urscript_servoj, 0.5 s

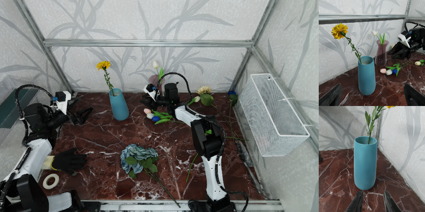R joints 22 126 93 15 -47 -18, 508 28 193, 33 92 -21, 94 -32 9, 28. L joints 19 73 49 13 58 8, 378 282 299, 76 -64 -10, -64 -76 2, 94. Camera -115 -63 885, 64 0 -77, 0 -100 0
servoj([0.3840, 2.1978, 1.6275, 0.2696, -0.8190, -0.3196]) # right
rq_move(179) # right
servoj([0.3387, 1.2721, 0.8570, 0.2347, 1.0183, 0.1359]) # left
rq_move(1) # left

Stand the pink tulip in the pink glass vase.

servoj([0.2524, 2.1825, 1.7264, -0.3426, -0.8926, -0.8879]) # right
rq_move(0) # left
